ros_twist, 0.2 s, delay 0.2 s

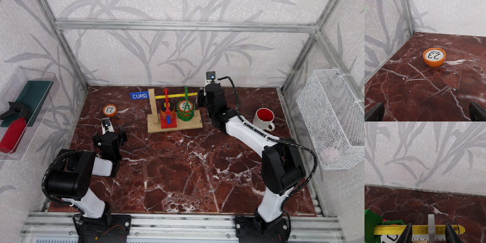R 503 -88 247, 93 13 -34, 14 -99 -1, 39. L 380 348 96, 87 39 -30, 37 -92 -11, 96. Camera -146 6 945, 57 0 -82, 2 -100 1

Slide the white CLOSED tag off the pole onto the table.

right_twist: {linear: {x: 0.013, y: 0.002, z: -0.018}, angular: {x: 0.00, y: 0.00, z: 0.00}}
right_gripper: {position: 0.040}
left_twist: {linear: {x: 0.000, y: 0.000, z: 0.000}, angular: {x: 0.00, y: 0.00, z: 0.00}}
left_gripper: {position: 0.096}
